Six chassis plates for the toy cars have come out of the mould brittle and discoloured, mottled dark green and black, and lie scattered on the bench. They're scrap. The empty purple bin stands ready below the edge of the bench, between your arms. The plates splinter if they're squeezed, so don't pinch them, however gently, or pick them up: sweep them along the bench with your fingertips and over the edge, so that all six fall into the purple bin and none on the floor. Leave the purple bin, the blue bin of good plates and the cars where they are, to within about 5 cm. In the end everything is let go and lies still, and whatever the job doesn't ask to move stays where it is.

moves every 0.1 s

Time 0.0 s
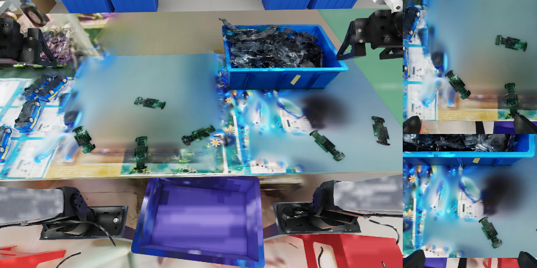C558 R588565340501589546600500499092 L409565335497588548600502502092

R506507503500498497460 L502507501499498499460
R512513506499497494460 L504514502497497499460
R520523509498493490460 L507526503495494498460
R527528512498491487460 L510532505494493498460
R523521511500492489460 L507523505496493498460
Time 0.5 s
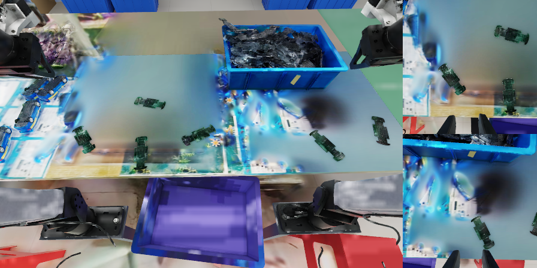C558 R593573341504590543600493504014 L411574334499592540600499505015

R522523510499491489476 L508523504496493499476
R523526509497491489494 L509527503495493499494
R525532506495491490500 L513536501493493499500
R527535504493491490500 L514538499492493500500
R527537503493490490500 L514538499492493501500
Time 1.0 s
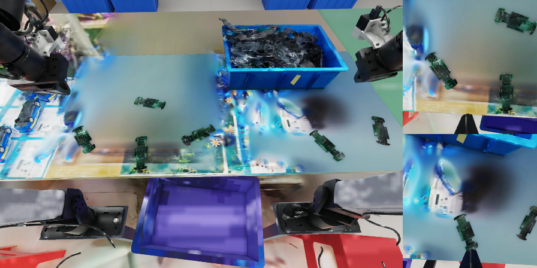C558 R601585342510592537598484515000 L417586333499595530599498510000

R526537502493490490500 L514538499492493501500
R526538501492490491500 L513540497492492502500
R527538500492490491500 L513540496492492503500
R527538499492490492500 L513539495492493504500
R526539497491489493500 L512539494492493505500
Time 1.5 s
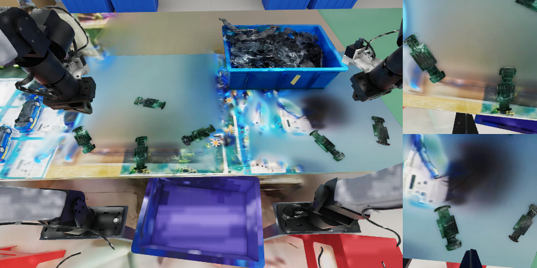C558 R610601341514595528594478527000 L424602331496598517599501515000

R525539496491489493500 L512540493492493506500
R524540495491489493500 L512540491493493506500
R522541492490489495500 L511539489493494507500
R520538490490490496500 L509536488493494507500
R518534490491491497500 L507532488494495507500
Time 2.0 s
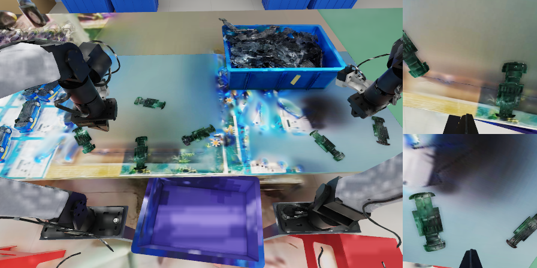C558 R618616338516597518589478540000 L430618326490599505598509517000

R512524493493493498500 L503522492496496505500
R509520493494494498500 L501518491496497505500
R507519492494495499500 L500516491496497505500
R506520490494496500500 L501517488495498506500
R505520489493497501500 L500516487495499506500
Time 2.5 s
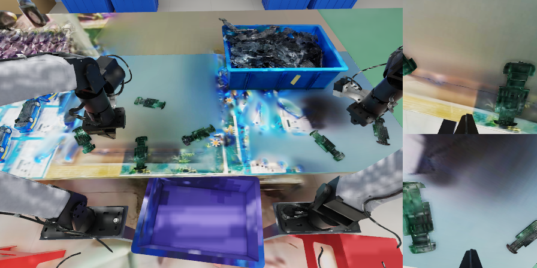C558 R621623336517598513586479546000 L433624324487599502597512519000

R504517491494498501500 L498513489495499505500
R502515491494498501500 L497510490496499505500
R501514490495499501500 L497509489496499505500
R501514489494499502500 L497509487495500505500
R501514488494499502500 L496510487495500505500
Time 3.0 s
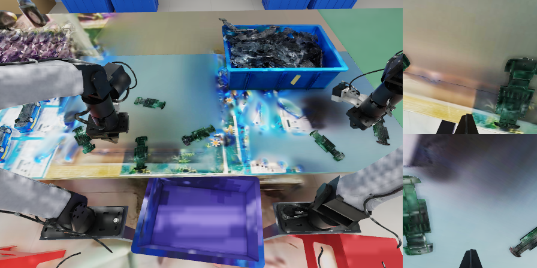C558 R623626335517598511585480549000 L433627322485599500597514518000

R500513489494499502500 L496508488495500505500
R499510491495499502500 L495506490496499505500
R498508492496500502500 L495504491497499504500
R498507492496500501500 L495503492497499504500
R498507492496500501500 L495503492497500504500
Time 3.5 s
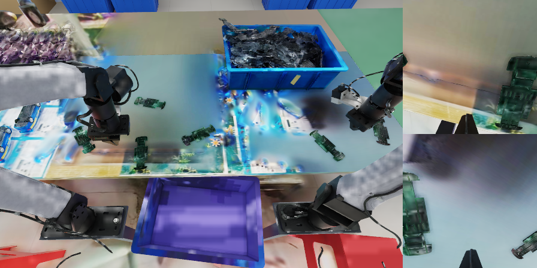C558 R623628334516598509585481549000 L434628321485599498597515518000

R498506492496500501500 L495503492497500504500
R498506492496500502500 L495503492497500504500
R498506493497500502500 L495503492497500504500
R498506493497500502500 L495503492496500504500
R498506493497500502500 L495502492496500504500
R497506493496500502500 L495502492497499503500
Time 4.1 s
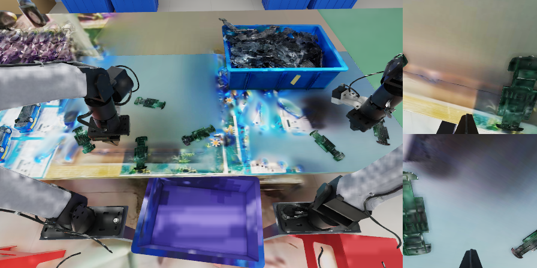C558 R623628334517598509585481549000 L433629321484599498597516518000

R497506493496500502500 L496501492497499503500
R497506493497500502500 L496501492497500503500
R497505493497500502500 L496501493497500503500
R497505493497500502500 L496501493497500503500
R497504494497500501500 L496501493497500503500
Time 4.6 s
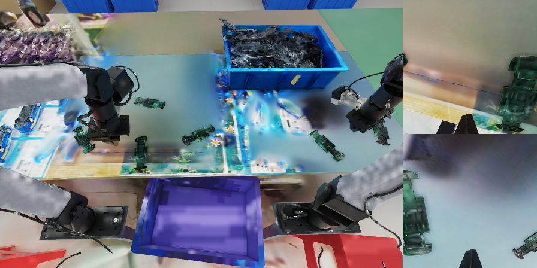C558 R623628334516598509585482549000 L433629321484599498597517518000

R497504494497500501500 L496501493497500503500
R497504494497500502500 L496501493497500503500
R497504495497500501500 L496501493497500503500
R497504495497500501500 L496501493497500502500
R497504495497500501500 L496501493497499502500
R498504494497500501500 L497501493497499501500
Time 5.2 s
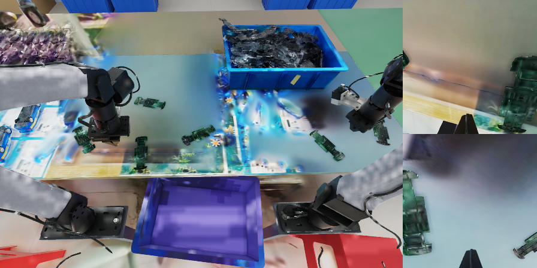C558 R623628334516598509585482549000 L433629321482598498597518518000

R498504494497500501500 L497500494497499501500
R497504495497500502500 L498500494497500501500
R497503495 L498500494497500501500
R497503495 L498500494497500501500
R498503496 L498500494
R498502496 L498500494
R498502496 L498500495
R498502496 L498500497
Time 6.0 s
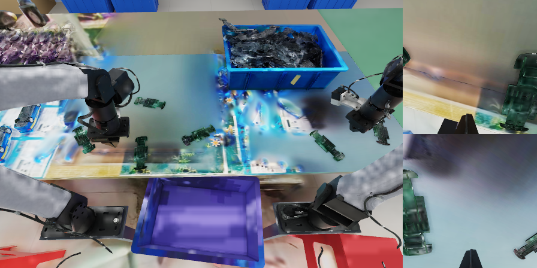C558 R623629334516598508585482549000 L433629320482598496597519518000

R498502497 L499500498
R498502497
R498502497
R498502497
R498501497
R498501497
R498501497
R498501497
R498501497
R498501497
R499504500502501497500 L500498510501502500500
R499507504506502494500 L499497519501504499500
R499513505510503489500 L499496531501506499500
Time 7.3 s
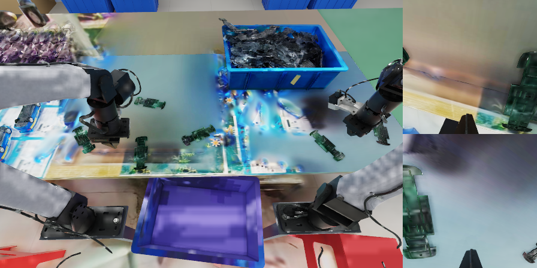C558 R622633331516599506585483549000 L432630320481598494597520516000

R503511510515504484500 L499493542503509498500
R499507508514503485500 L498492548503509498500
R496503505512503488500 L496493548502510498500
R495501504509502492500 L495494549501510499500
R492502501507502495500 L493494547500510499500
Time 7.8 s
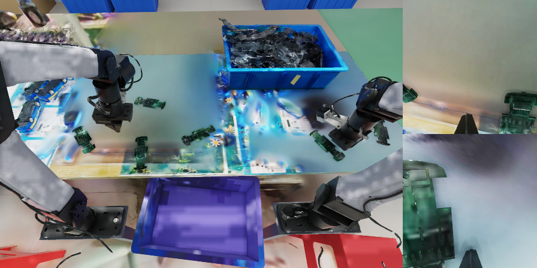C558 R618641327525596510583473548000 L431630336482598494598519507000

R488504495503502499500 L493494547500511499500
R482509486498502502500 L492494547501511499500
R476510481496502504500 L491494547501511499500
R470512474493502506500 L490495547501510499500
R467511469493505507500 L489495547500510499500
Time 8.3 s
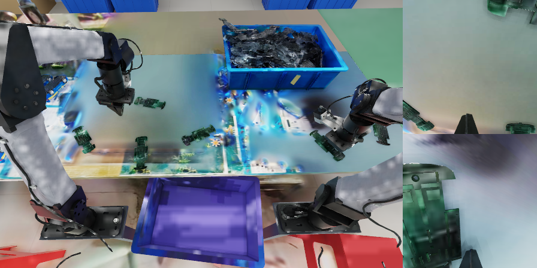C558 R615641326530595512583468546000 L429630354482598496598518496000

R466511464492509507500 L489496547500510499500
R465511462492515507500 L488496545500510499500
R465510462491519506500 L488496542500509499500
R464509463491524506500 L488496538501508500500
R464507463492526505500 L489497535501507500500
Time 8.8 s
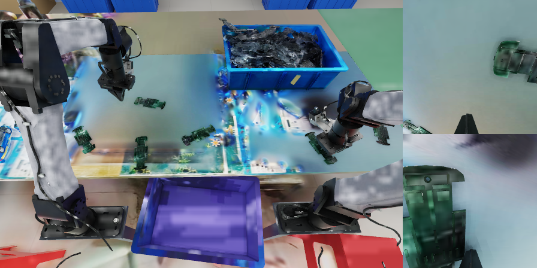C558 R608641322532594508589467531000 L426630370482598498598517487000

R464506467493528504500 L490497530501506500500
R466504472495529503500 L490498527501505500500
R466503476496530503500 L490498523502504499500
R466502479496531503500 L491498521502503499500
R464501487497529502500 L493497516502502499500
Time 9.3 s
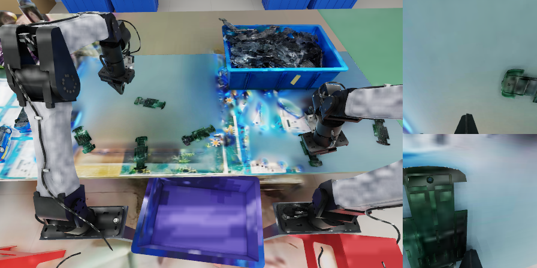C558 R597641319534594499594466505000 L424630378482598499597517482000

R462501495498527502500 L495497512
R462501501499522502500 L496498507
R464501506500517503500 L496498507
R469500505500512503500 L496498508
R473500505500509503500 L496498508
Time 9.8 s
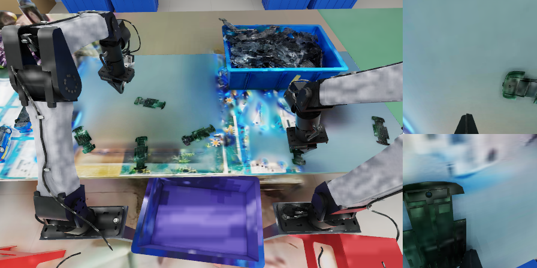C558 R586641321536593492593464490000 L423630379482598499597517482000

R483490498497504501500 L496498508
R491480491494501499500 L496498508
R490468496496497502500 L496499508
R487460502498494504500 L497499507
R477466514501487507500 L498499507
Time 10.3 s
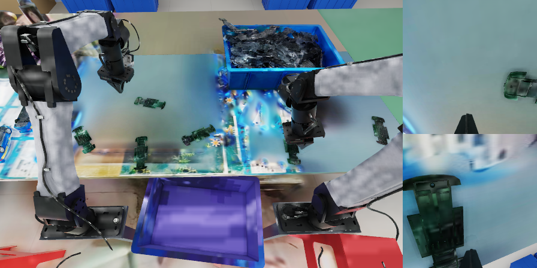C558 R581635323534594490594465493000 L423629379482598499597517481000

R470475520501481508500 L498499507
R466486519499477507500 L498499507
R466492518498475506500 L498499507
R465496516496474505500 L498499507
R465497516496474505500 L498499507
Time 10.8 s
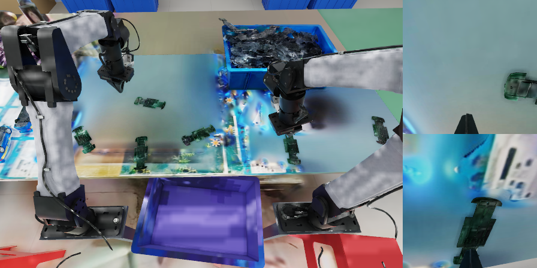C558 R569631330529596499594471520000 L423629379482598499597517481000

R464496517497474506500 L498499505
R463495518498474506500 L498500504
R462496518498473506500 L499500504
R460496519498473506500 L499500504
R459497519498473506500 L499500504
